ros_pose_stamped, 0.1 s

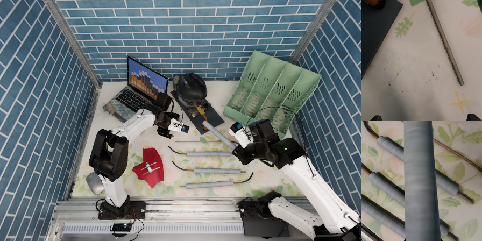R 201 -180 195, 32 36 -88, 57 -81 -13, 18. L 365 79 95, 15 -40 -90, -88 37 -31, 69. Camera -90 36 935, 51 1 -86, 0 -100 -2
right_pose: {position: {x: 0.2010, y: -0.1797, z: 0.1945}, orientation: {x: -0.929, y: -0.276, z: -0.210, w: 0.132}}
right_gripper: {position: 0.0178}
left_pose: {position: {x: 0.3647, y: 0.0793, z: 0.0951}, orientation: {x: 0.520, y: -0.825, z: 0.215, w: 0.044}}
left_gripper: {position: 0.0695}

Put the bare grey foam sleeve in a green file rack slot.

right_pose: {position: {x: 0.2317, y: -0.1925, z: 0.2052}, orientation: {x: -0.938, y: -0.137, z: -0.314, w: 0.057}}
right_gripper: {position: 0.0001}
left_pose: {position: {x: 0.3500, y: 0.0821, z: 0.0893}, orientation: {x: 0.526, y: -0.827, z: 0.188, w: 0.057}}
left_gripper: {position: 0.0690}
